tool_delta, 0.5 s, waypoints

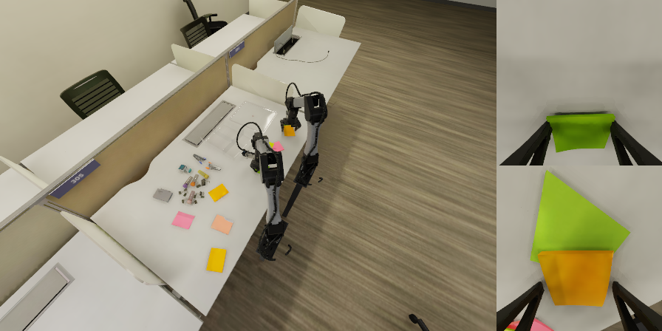R 291 1001 947, 1 100 1, 100 -1 5, 93. L 63 998 633, 0 100 0, 49 0 87, 74. Camera 1016, 0 84 54, 100 0 0

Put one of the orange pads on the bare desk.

R500500497500500500469 L500500497500500501518
